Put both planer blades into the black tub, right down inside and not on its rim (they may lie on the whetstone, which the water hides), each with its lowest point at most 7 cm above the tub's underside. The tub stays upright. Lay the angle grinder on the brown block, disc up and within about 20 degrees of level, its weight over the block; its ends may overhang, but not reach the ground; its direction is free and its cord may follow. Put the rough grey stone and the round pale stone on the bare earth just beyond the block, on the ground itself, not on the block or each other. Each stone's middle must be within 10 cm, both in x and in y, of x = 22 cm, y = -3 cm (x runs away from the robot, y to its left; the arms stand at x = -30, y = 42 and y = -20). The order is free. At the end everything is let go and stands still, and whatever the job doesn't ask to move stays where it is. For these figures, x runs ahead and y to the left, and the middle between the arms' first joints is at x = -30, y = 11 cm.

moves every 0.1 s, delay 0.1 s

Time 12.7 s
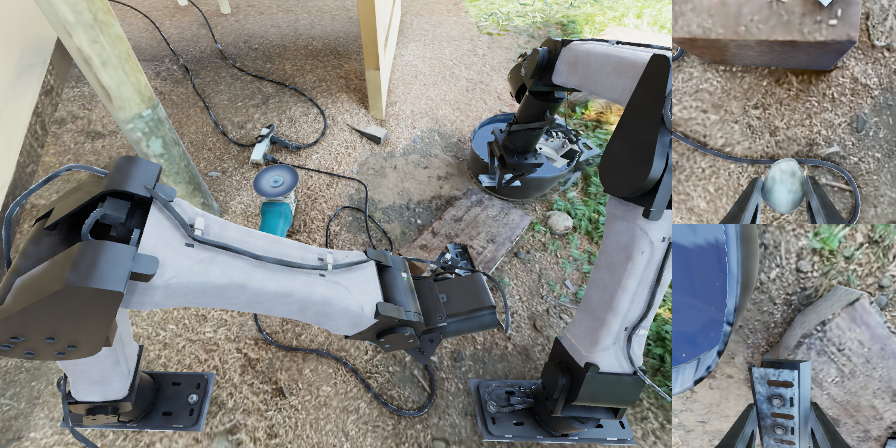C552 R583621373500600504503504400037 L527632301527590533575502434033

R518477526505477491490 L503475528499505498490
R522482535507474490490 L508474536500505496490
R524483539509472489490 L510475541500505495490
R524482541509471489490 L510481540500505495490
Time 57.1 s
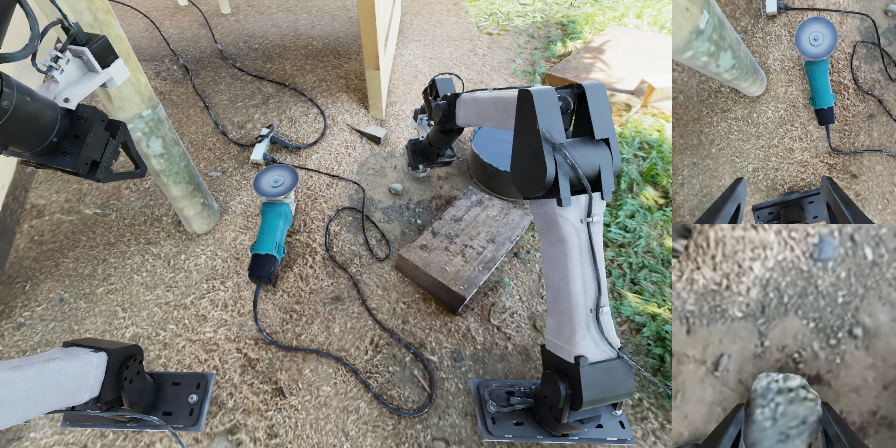C552 R552645407492592539599501516053 L431569328514589543595500470056

hold
hold
hold
hold
R500499499499500500530
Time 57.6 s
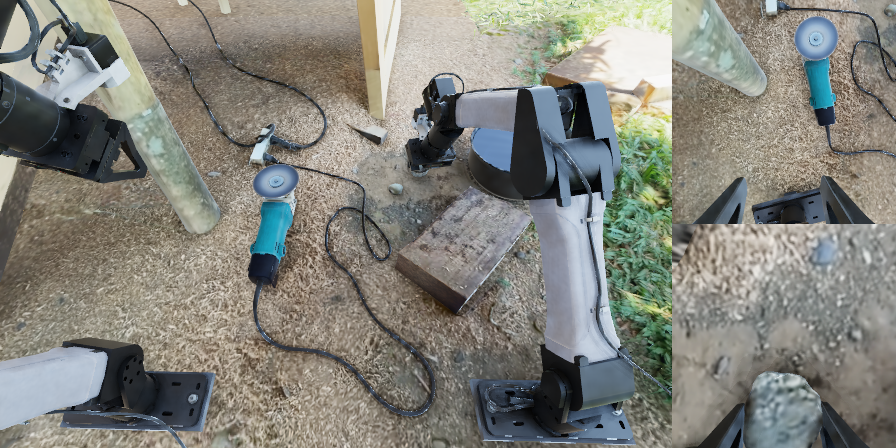C552 R552645408493591540599501516053 L431569328514589543595500470056

R500499500499500500530
R500499500499500500523
hold
hold
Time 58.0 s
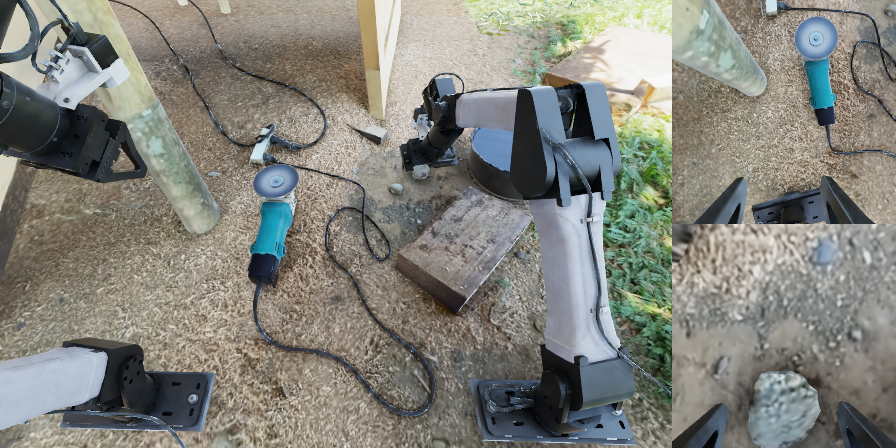C552 R552645408493591540599501516082 L431569328514589543595500470056

R500499500
R500484497
R501470495
R497450488499501500510
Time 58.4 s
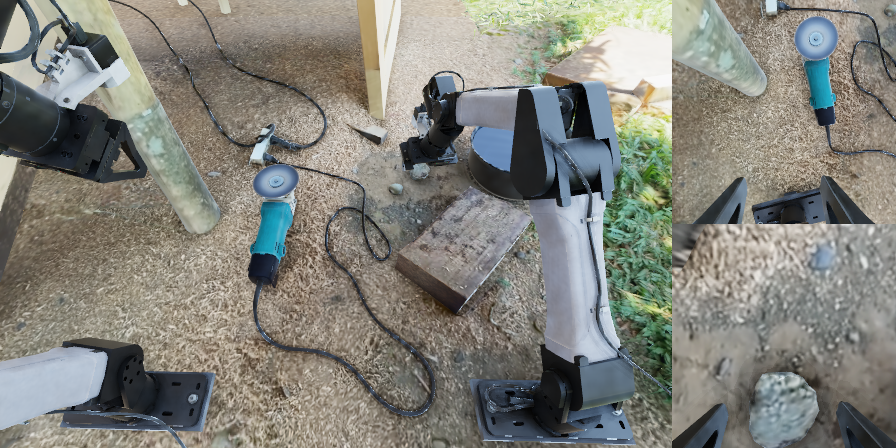C552 R552644408493591540599501516082 L431569328514589543595500470056

R492431485501502501510
R482420479502504502506
R484430485504503502500
R479435481504504502500
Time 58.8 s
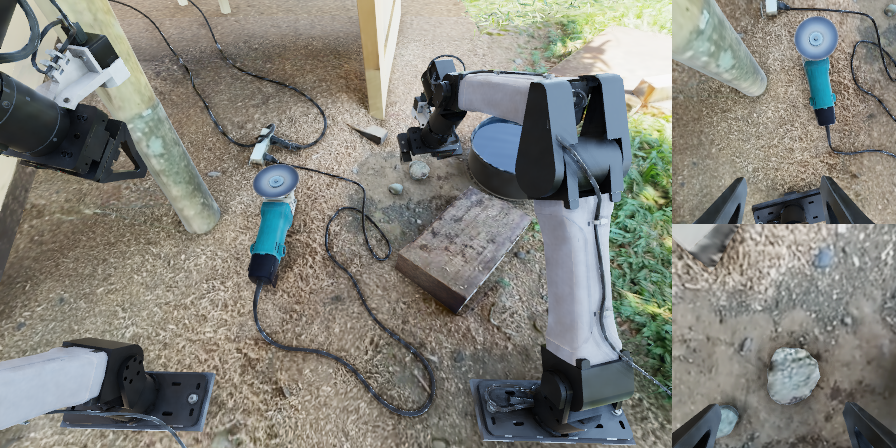C552 R549632404493592537599502515091 L431569328514589543595500470056

R478452476502505502500
R474461471501507502500
R480467477501505502500
R480473475501506502500
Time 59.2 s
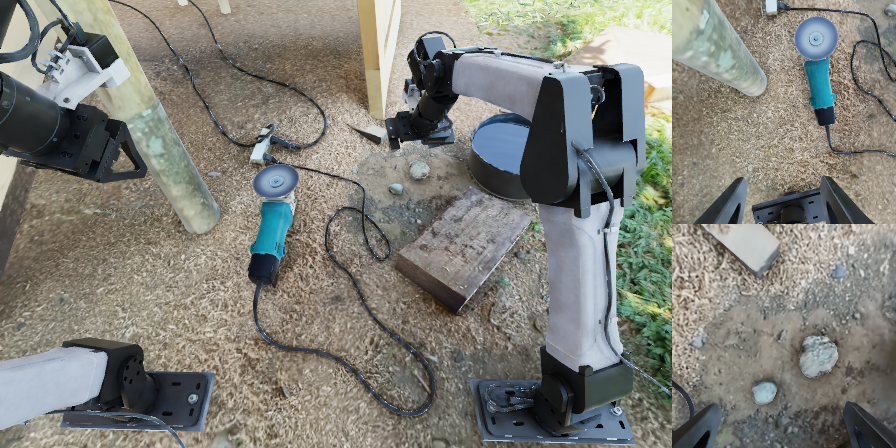C552 R539621399492591540599503513091 L431569328514589543595500470056

R481480473500506502500
R476484469500507501500
R470484468501506502500
R468483469502506502500
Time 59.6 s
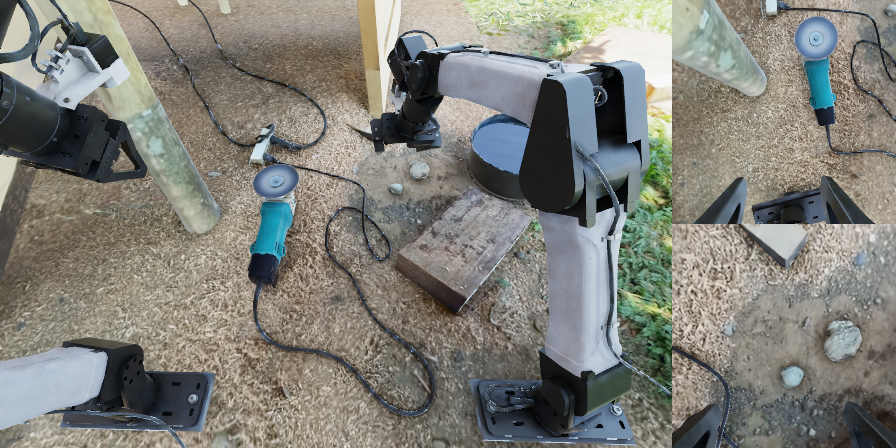C552 R531619393492592539599504510091 L431569328514589543595500470056

R471483471503507502500
R473483474503508502500
R473483475504509503500
R473483475504508503500
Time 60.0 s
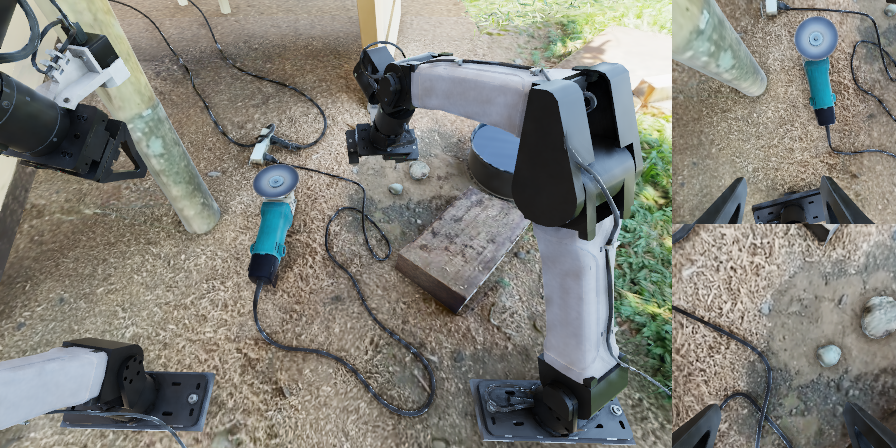C552 R518619384492592539600505508091 L431569328514589543595500470056

R473483474503508503500
R473482475504508503500
R473483475504509503500
R473483475503509503500
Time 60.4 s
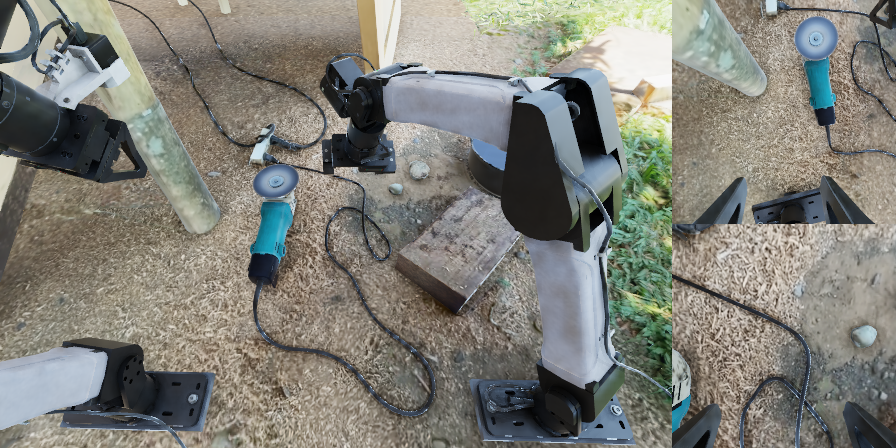C552 R506619377492591540600506504091 L431569328514589543595500470056

R474484475503508503500
R474486476503508502500
R473487478503508502500
R473490479503509502500
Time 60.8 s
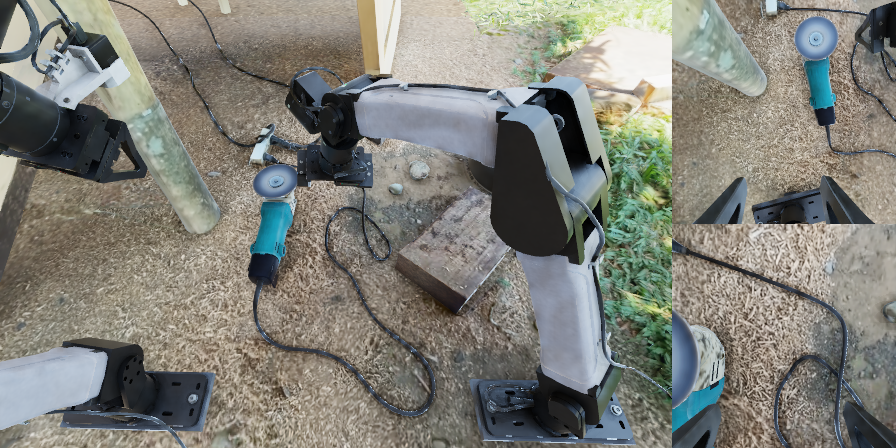C552 R495618368492591541600509501091 L431569328514589543595500470056

R473497478501509501500
R475506477500509500500
R476511477499508499500
R477511476499508499500
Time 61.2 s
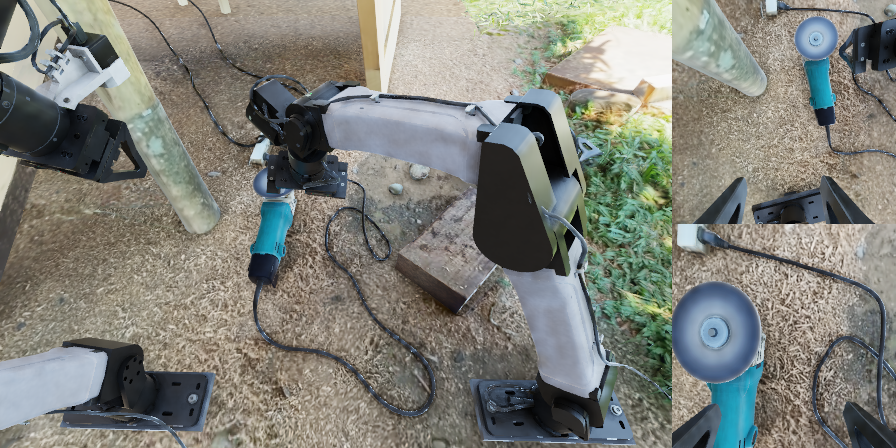C552 R482616361490589544599513497091 L431569328514589543595500470056

R477508479500508499500
R487505485501507499500
R491505488501507498500
R494505490500507498500
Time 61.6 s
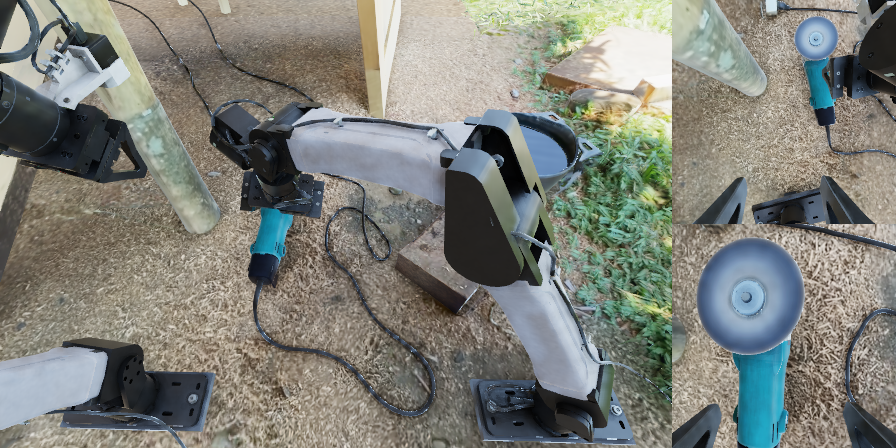C552 R472618354490589544599515494091 L431569328514589543595500470056

R493505491500506498500
R494506489500505497500
R500505492500504497500
R501504494500503497500
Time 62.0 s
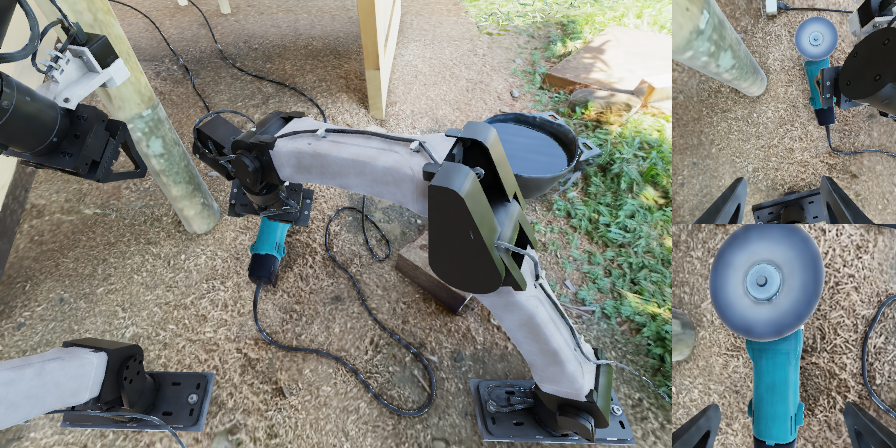C552 R468620351490589544598516490091 L431569328514589543595500470056

R503504496500503497500
R501504496501503497500
R500505494501503497500
R499504493501503497500
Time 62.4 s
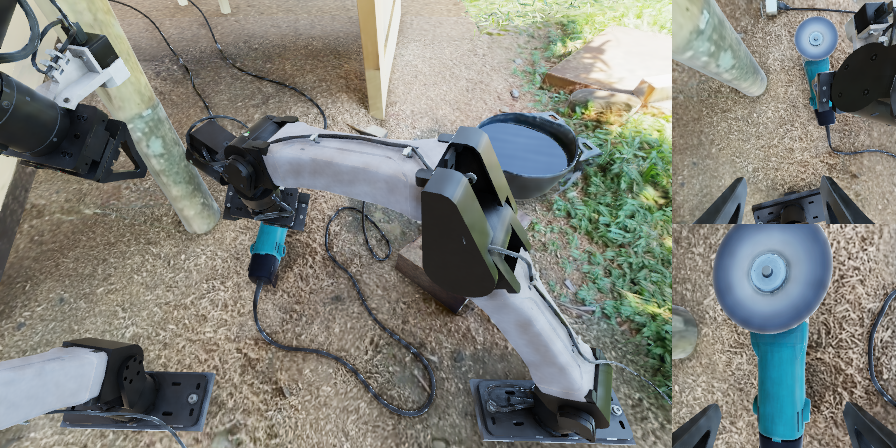C552 R466620350490589545598516489091 L431569328514589543595500470056

R500504494500503497500
R503503497500503497500
R506503499500502496500
R508502500500502496500
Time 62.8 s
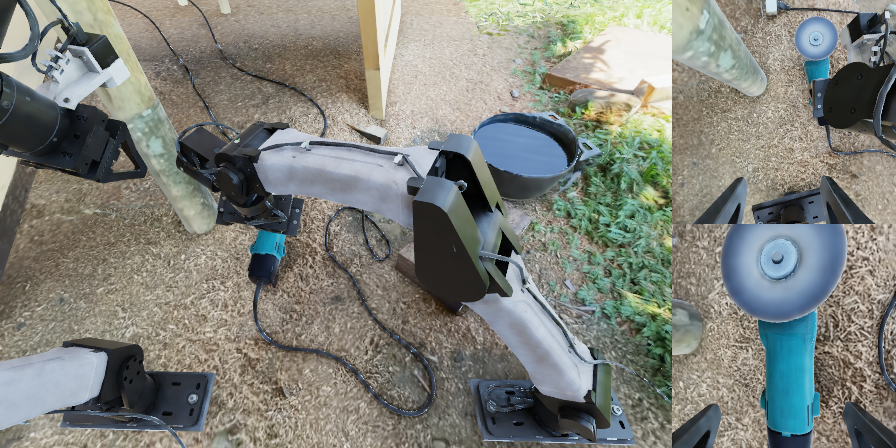C552 R464621348490589545598517488091 L431569328514589543595500470056

R507502500501502496500
R507502500501502496500
R507502500501502496500
R506502499500501497500
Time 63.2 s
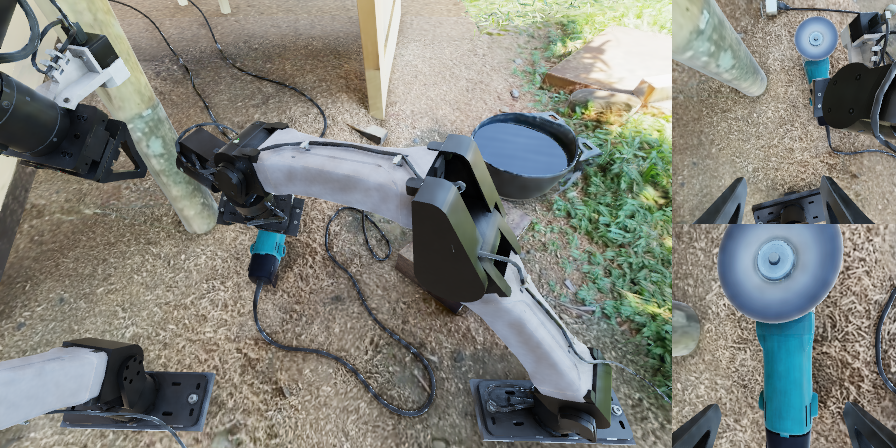C552 R464621348491589545598516488091 L431569328514589543595500470056

R504501499
R503501499
hold
hold
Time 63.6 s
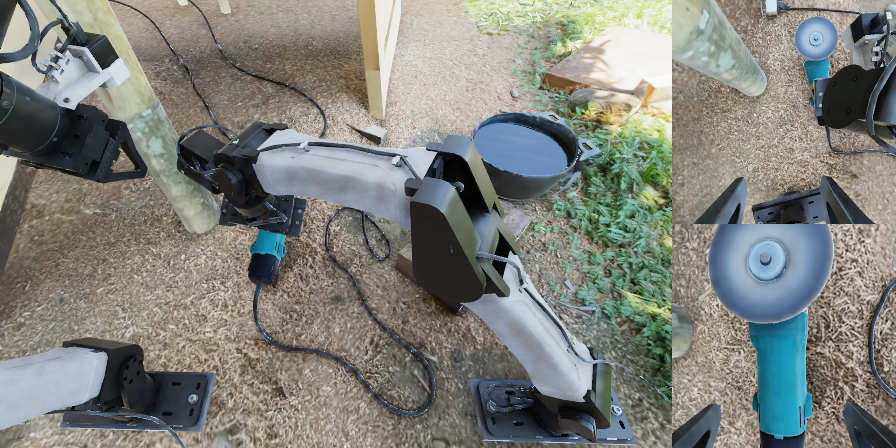C552 R465621348494589545598514487091 L431569328514589543595500470056

hold
R499508503
R498516506
R496527511
R496534514
R495532514
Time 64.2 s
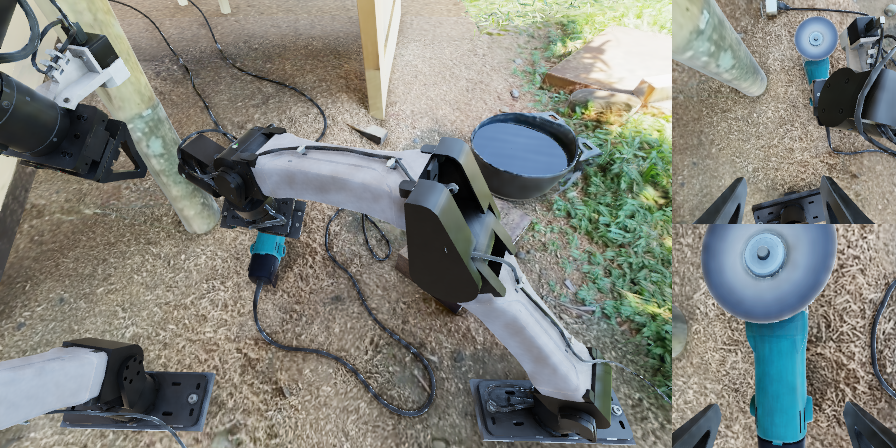C552 R465625348495589545598512487091 L431569328514589543595500470056

R496527514
R497522516
R498519517
R499519516
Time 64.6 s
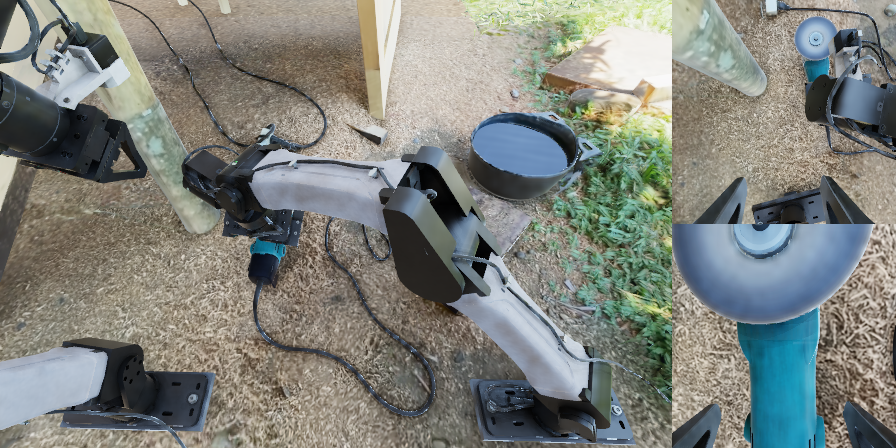C552 R463632350495589545598512487091 L431569328514589543595500470056

R500518514500500501500
R499516512
R499514512
R499513513
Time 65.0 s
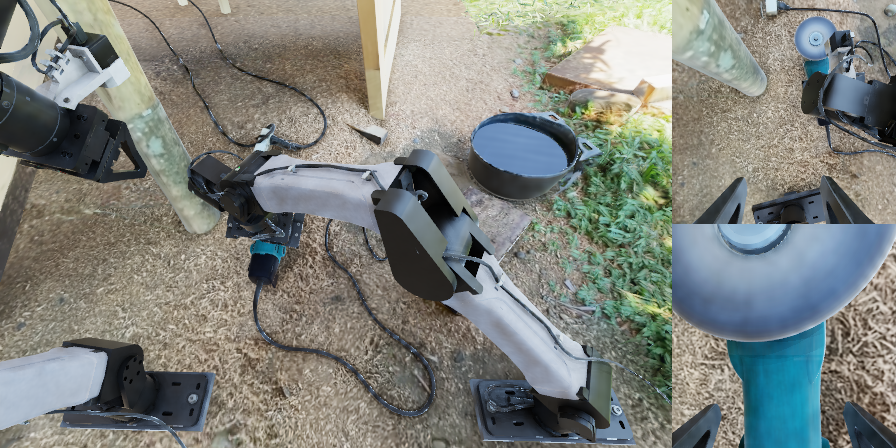C552 R463636352496589545598511486091 L431569328514589543595500470056

R499512514
R498510514
R498507512
R498505511
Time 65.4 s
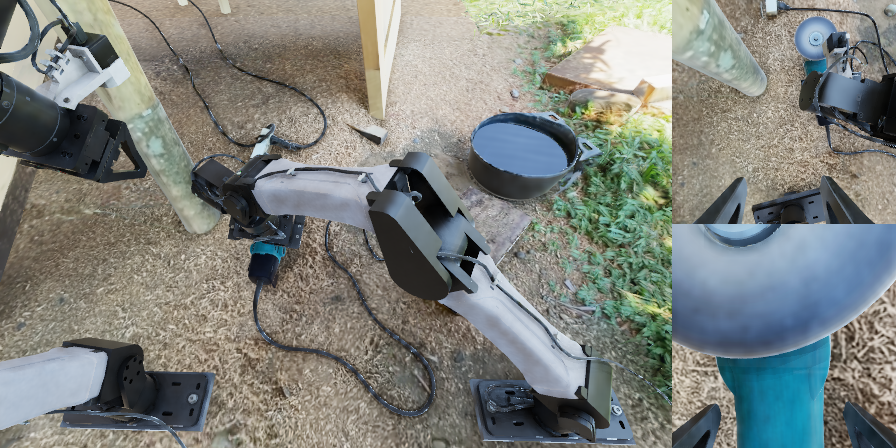C552 R464639353497590544598511486091 L431569328514589543595500470056

R498502510501499503500
R497501510501499503500
R498502510
R500502508
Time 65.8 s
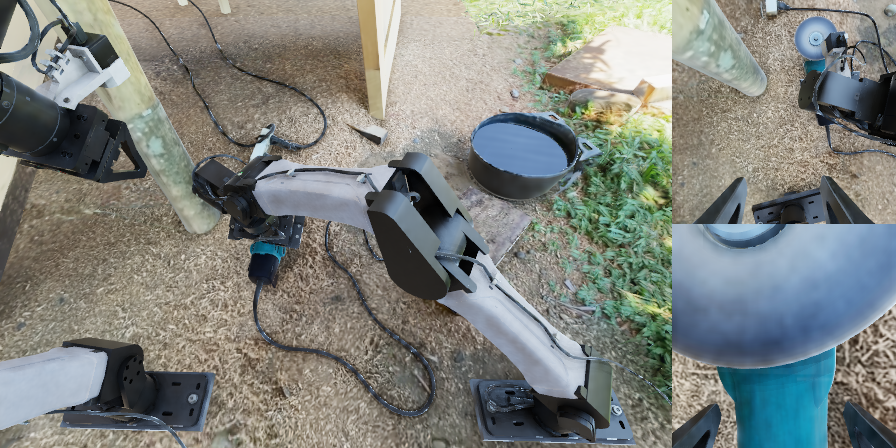C552 R463639354496589545598512486091 L431569328514589543595500470056

R500503504
R499504500
R499504496
R499504496
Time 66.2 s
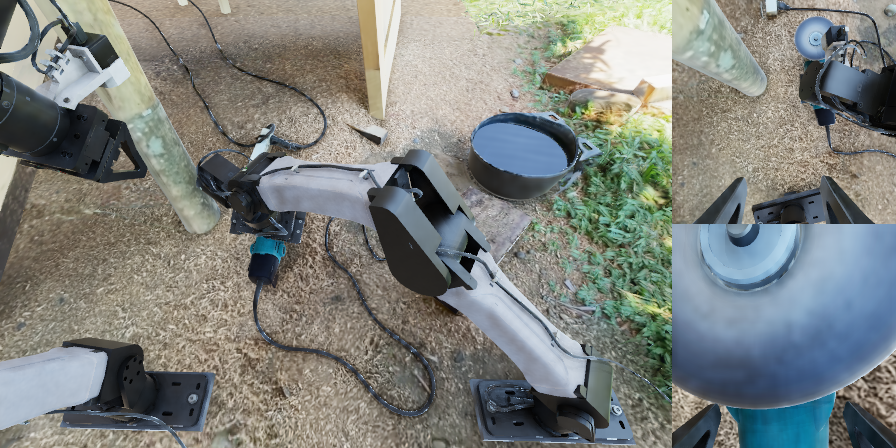C552 R463638356494588546598513486091 L431569328514589543595500470056

R499504496
R499502497
R499502497
R500501498
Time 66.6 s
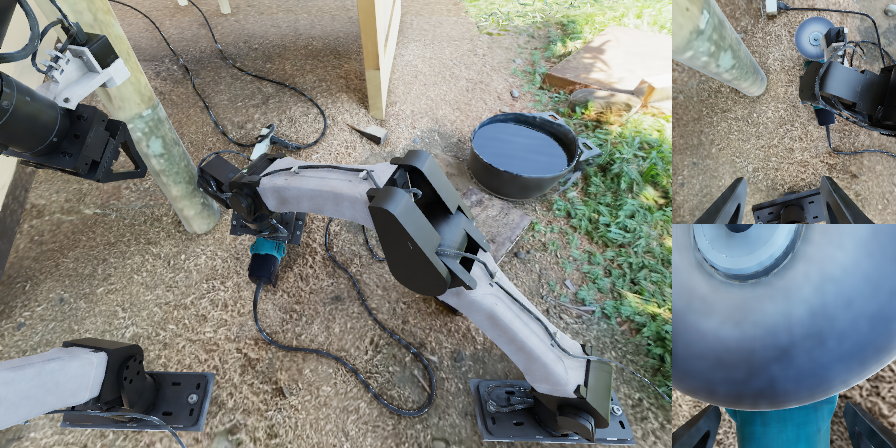C552 R463639356494589546598513487091 L431569328514589543595500470056

hold
hold
R500500499500500500460
R501500499500501500460
R501500499500501500460
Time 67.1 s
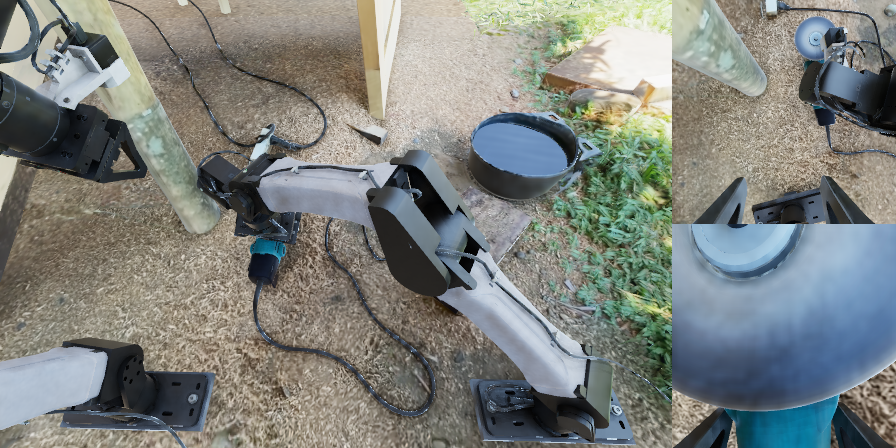C552 R463639356494589545598513487067 L431569328514589543595500470056

R500499500500501500460
R500499500500501500460
R500499500500501500460
hold
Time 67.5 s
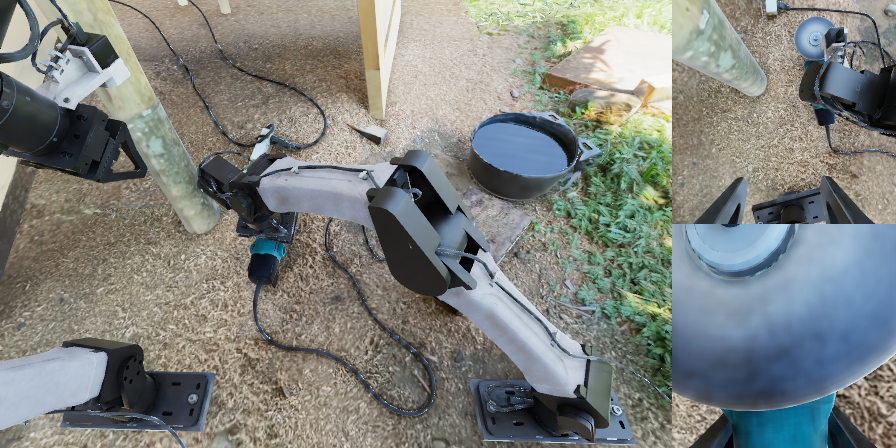C552 R464639356495589545598513487060 L431569328514589543595500470056

hold
R501483500
R501468501
R508446501500504501490
R515424500500507502490
R514426499501507503490
R510429505505506504490
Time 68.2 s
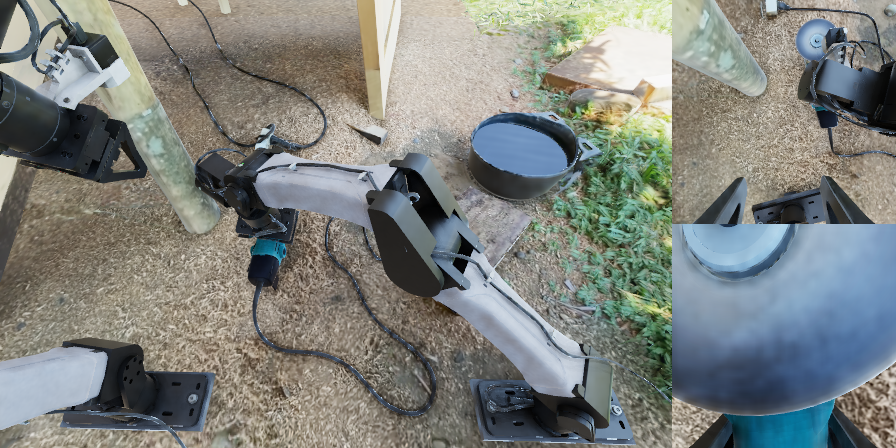C552 R466638353499593538599507485060 L431569328514589543595500470056

R517420513510508507490
R511420519513507510490
R509421520514507510490
R509421520513507510490
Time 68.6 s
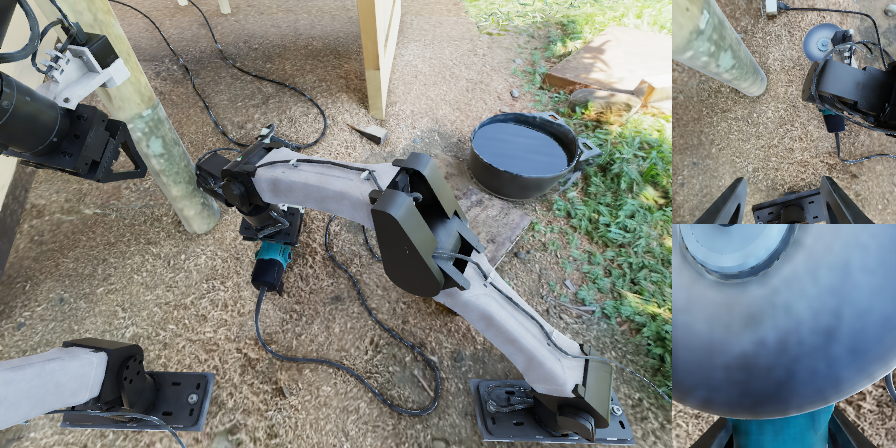C552 R468638350503594533598503483060 L431569328514589543595500470056

R509421520513507509490
R509421520513507509490
R509420520513506509490
R508421520513506509490
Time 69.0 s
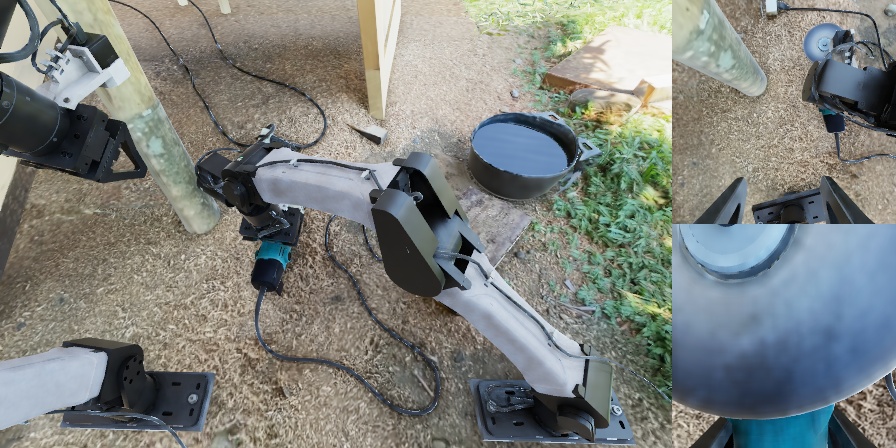C552 R468638350503594533598504482060 L431569328514589543595500470056

R506422520514505509490
R498425519515503511490
R488428517516500512490
R493421511516501514490
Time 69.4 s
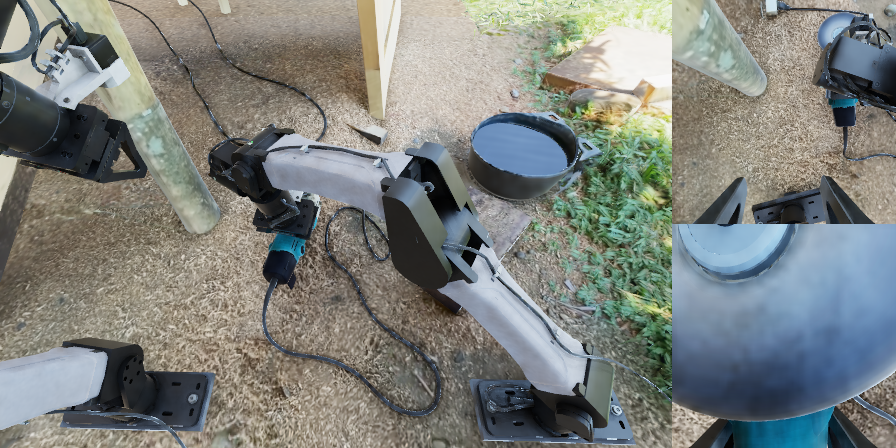C552 R477634352510595531597498474060 L431569328514589543595500470056

R506427507513503513490
R522439502510505511490
R534462499506506507490
R539486501503508504490
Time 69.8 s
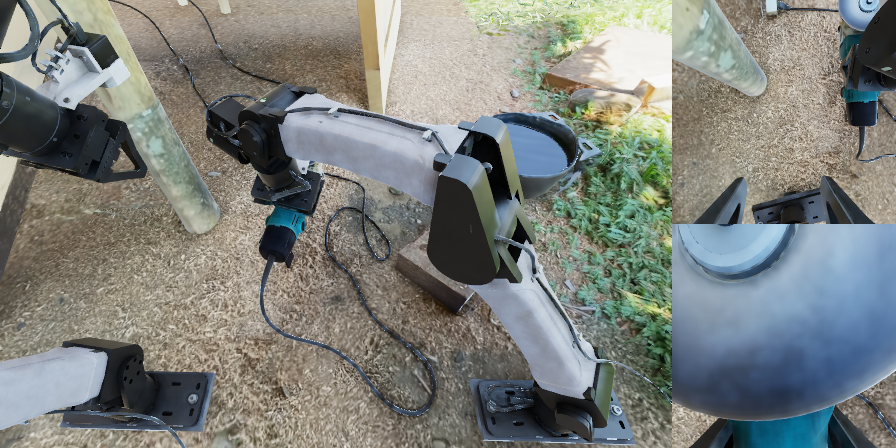C552 R480613352502592540596510472060 L431569328514589543595500470056

R539503505502509503490
R535509507502508504490
R532506505503507506490
R529499504505506507490
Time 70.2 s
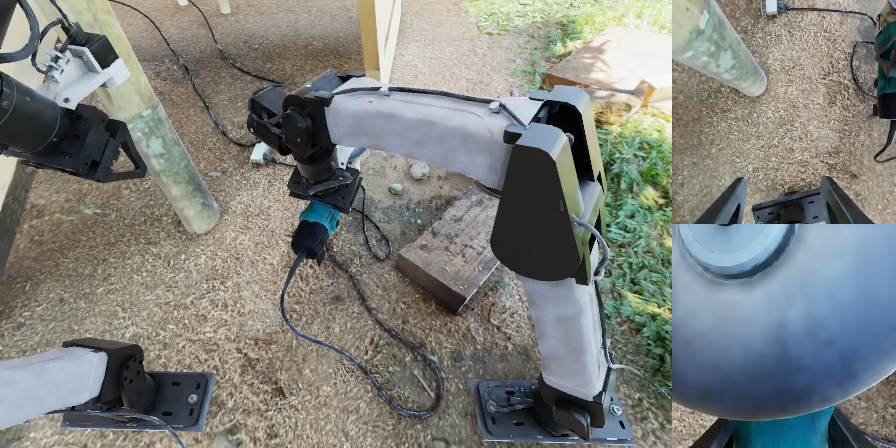C552 R497613351509593536592506462060 L431569328514589543595500470056

R528494504505506509490
R528495504505506509490
R530499504504506508490
R531505502503506506490
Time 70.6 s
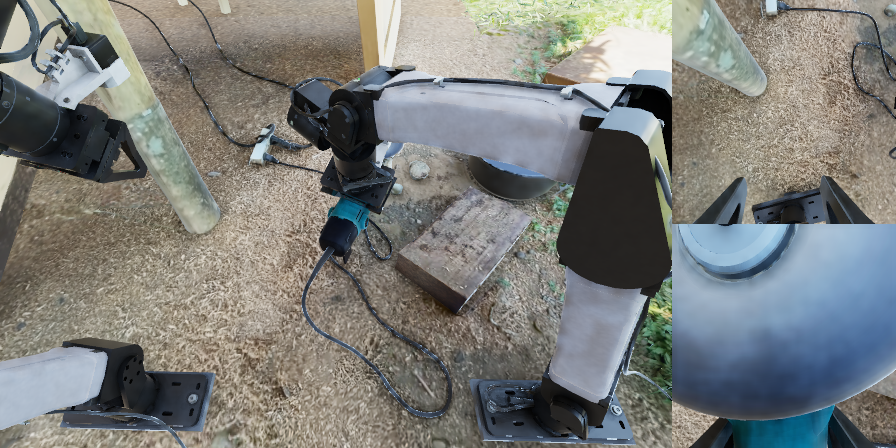C552 R510610351510592537588509454060 L431569328514589543595500470056

R531509501501506505490
R530511500501505506490
R529510501501505506490
R529510501501505506490
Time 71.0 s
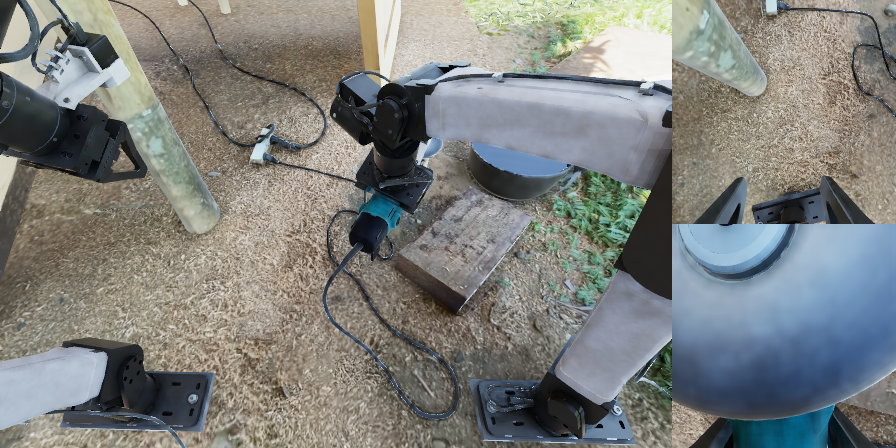C552 R525609349513592536583510445060 L431569328514589543595500470056

R529510502501504506490
R528512501500503506490
R529514501499502506490
R528514501499501505490
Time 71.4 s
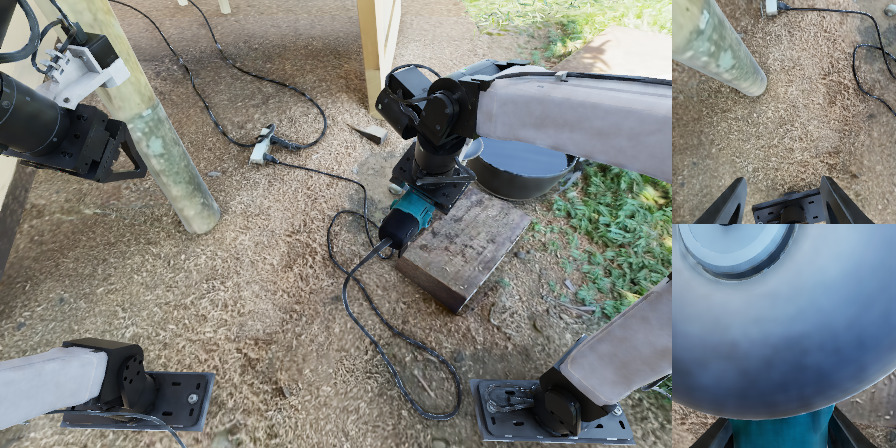C552 R539608348515592535576512436060 L431569328514589543595500470056

R528516501499501505490
R527517502500501505490
R526521503500500506490
R526523504500500506490
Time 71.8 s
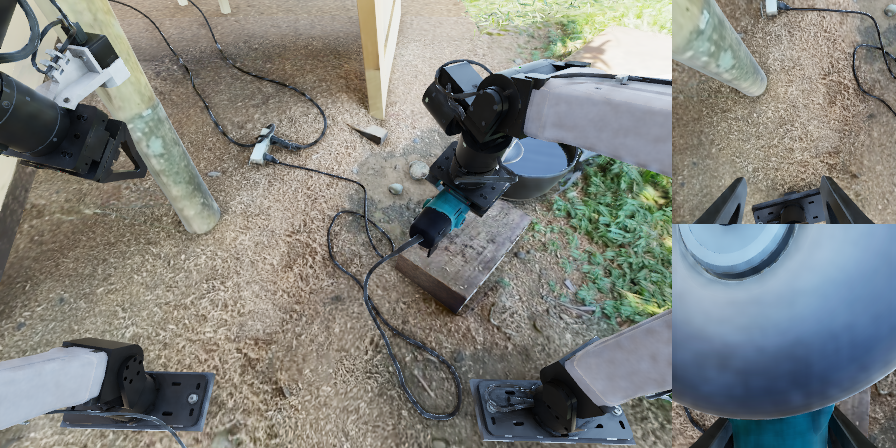C552 R554607346517593532570512429060 L431569328514589543595500470056

R523529505500499506490
R518531507500497506490
R507529510501495506490
R499529512502493506490
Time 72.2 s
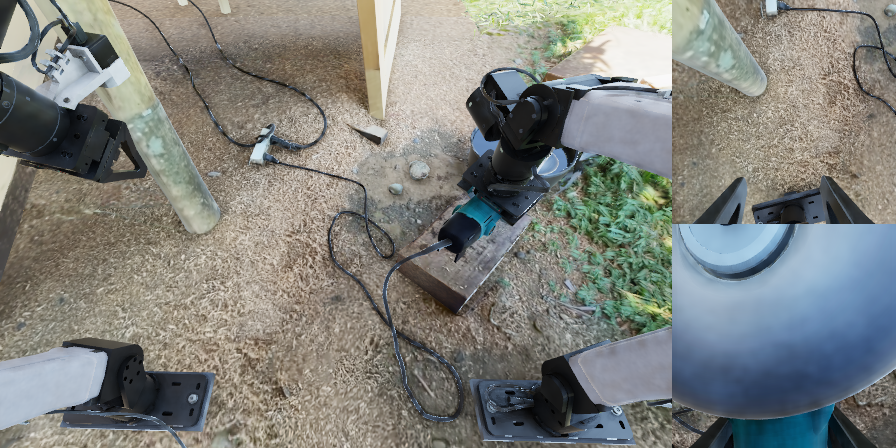C552 R567611344520594528564510423060 L431569328514589543595500470056

R495528514503492506490
R491525514504492507490
R491524514504493506490
R490522513504493506490
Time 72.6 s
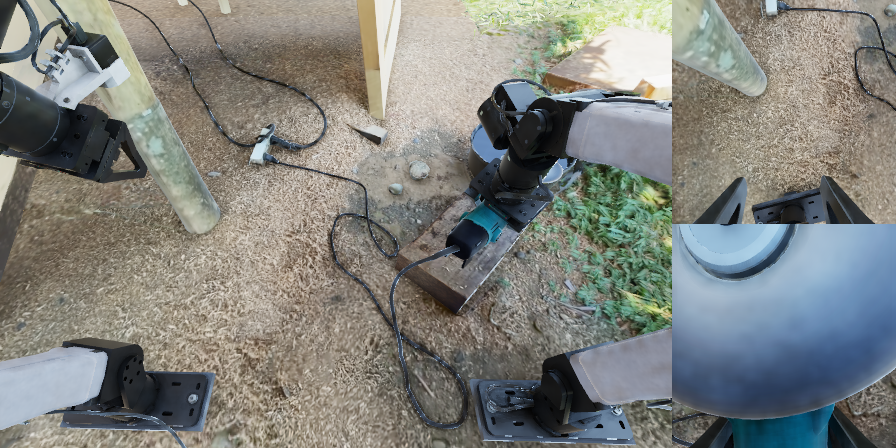C552 R570615343520594527564509424060 L431569328514589543595500470056

R489523513504493506490
R489523513504494506490
R489524513504494506490
R489524513503494506490
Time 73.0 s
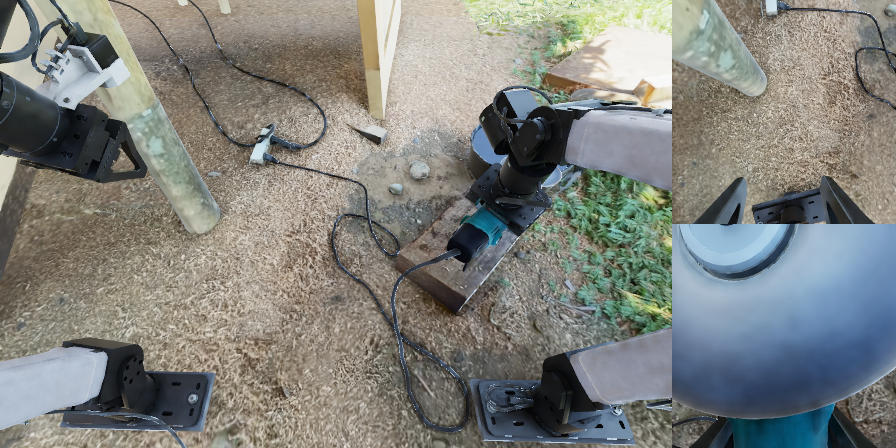C552 R571618344519594528564509424060 L431569328514589543595500470056

R488522513503494506490
R488523513503494506490
R487526512503494506490
R487526512503494506490
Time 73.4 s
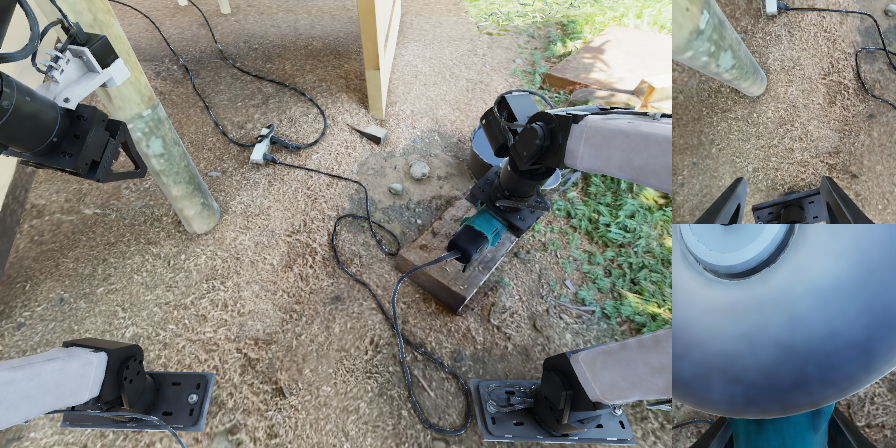C552 R571619344519594529564510424060 L431569328514589543595500470056

R487524511502494506490
R487521512502494506490
R487519513502494506490
R487519512502494506490
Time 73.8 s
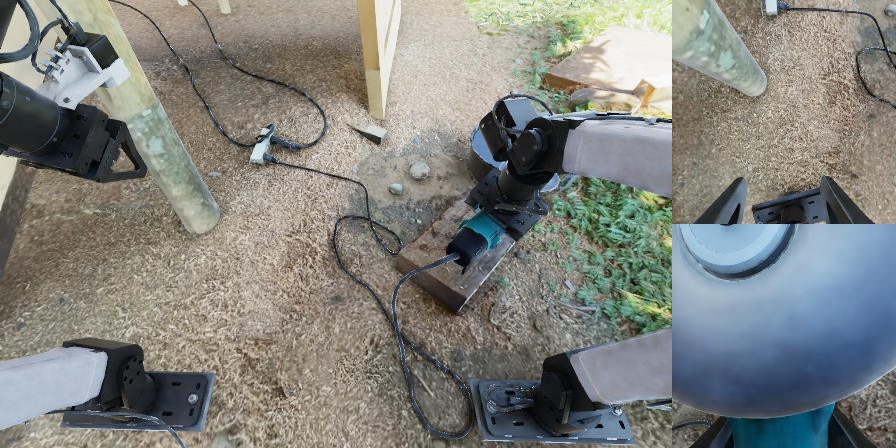C552 R571620344519594529564510424060 L431569328514589543595500470056

R487519512502494506490
R488518512502495505490
R490514512502496505490
R492509513503497504490
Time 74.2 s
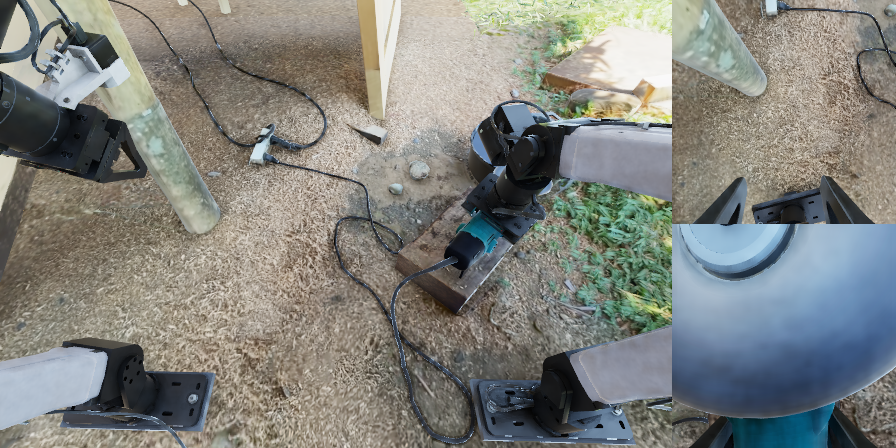C552 R570624343516595528567511426060 L431569328514589543595500470056

R494502513505499503490
R497497512506500501490
R498497509505500501490
R499498504
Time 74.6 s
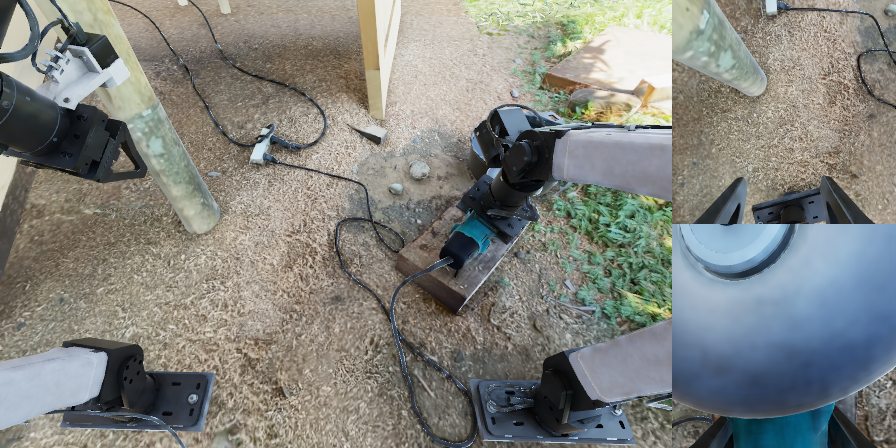C552 R568626346513594531568514428060 L431569328514589543595500470056

hold
hold
hold
R500498500
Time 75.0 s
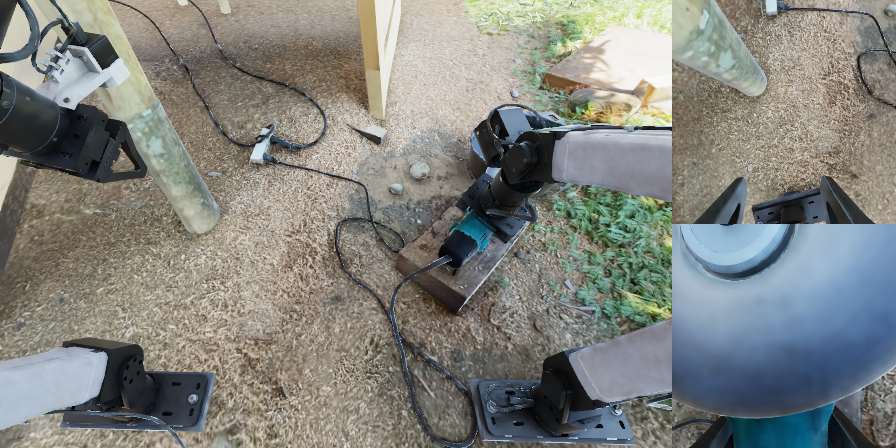C552 R568626347512594532568515428060 L431569328514589543595500470056

R500498500
R500498500
R500498500
R500498500
R500498500
hold
R500498500500500500533
R500498500500500500533
R500498499499500500529
R501516484490500500500
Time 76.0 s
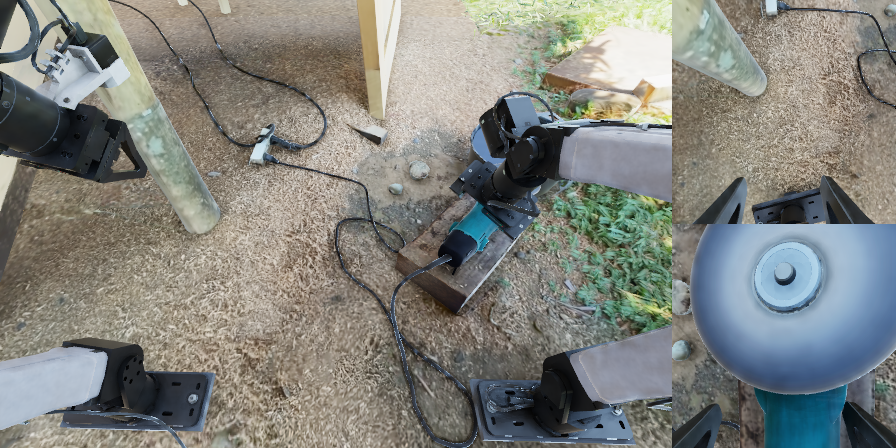C552 R568619352512590542567524430091 L431569328514589543595500470056

R501528476485500499500
R500528476485500499500
R498512471485500500500
R496492467488500500500
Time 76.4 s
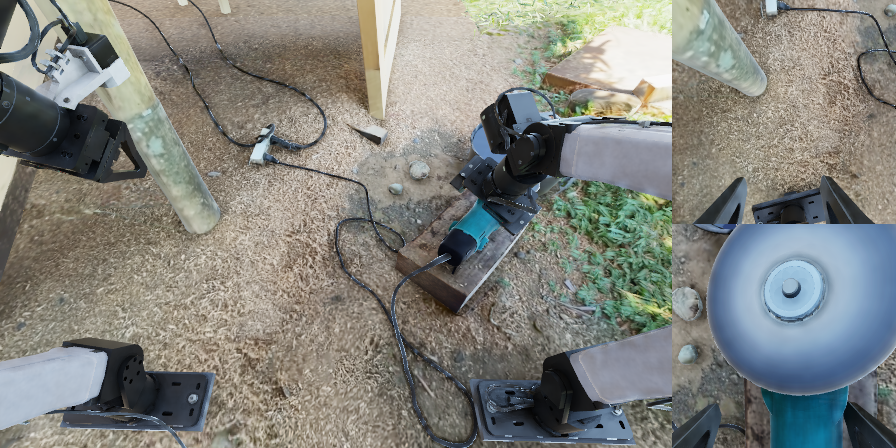C552 R568620352513590541568522430091 L431569328514589543595500470056

R493464465491500501500
R489439467496500502500
R488431471
R491441468497501501500
